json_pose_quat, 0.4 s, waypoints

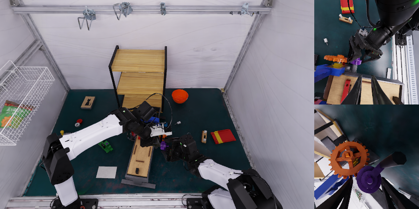R 265 -108 82, 58 64 -50, -72 12 -68, 63. L 231 -71 177, -4 -54 -84, -100 -2 6, 21. Camera -139 -67 873, 66 0 -75, -1 -100 0
{"right": {"position": [0.265, -0.108, 0.082], "rotation": [0.499, -0.663, 0.558, -0.018], "gripper": 0.063}, "left": {"position": [0.231, -0.071, 0.177], "rotation": [0.218, 0.690, -0.666, 0.182], "gripper": 0.021}}

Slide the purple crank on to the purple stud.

{"right": {"position": [0.266, -0.113, 0.075], "rotation": [0.487, -0.662, 0.569, -0.020], "gripper": 0.065}, "left": {"rotation": [0.217, 0.690, -0.666, 0.183]}}
